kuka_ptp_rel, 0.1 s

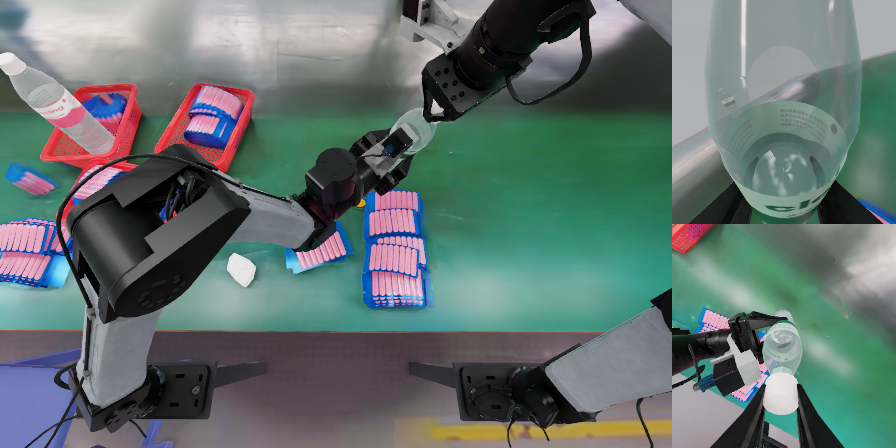R joints 24 106 118 -83 1 -11, 366 -145 257, 30 12 -95, 57 -82 7, 30. L joints -47 132 67 64 -1 20, 414 -123 128, 70 -71 0, -67 -66 -35, 53. Camera 58 -6 553, 41 1 -91, 0 -100 -1

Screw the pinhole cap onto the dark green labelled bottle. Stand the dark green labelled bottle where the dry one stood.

R: PTP_REL {A1 0.00, A2 -0.02, A3 -1.33, A4 1.32, A5 0.04, A6 0.00}
R: GRIP(19.5)
L: PTP_REL {A1 -0.03, A2 0.00, A3 -0.02, A4 -0.09, A5 -0.19, A6 0.00}
L: GRIP(48.9)
